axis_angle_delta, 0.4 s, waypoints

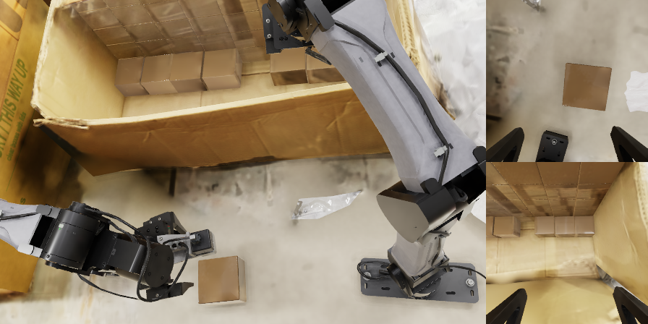R 317 -148 361, 58 0 -82, 1 -100 1, 91. L -8 98 164, 13 -27 -95, -96 -26 -6, 92. Camera -115 -204 853, 38 27 -88, 10 -96 -25

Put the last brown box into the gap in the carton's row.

right position: 0.0 0.0 0.0; gripper: 9.2
left position: -2.5 -0.7 -7.4; rotation: -0.37 0.38 -0.85 7.4; gripper: 9.2
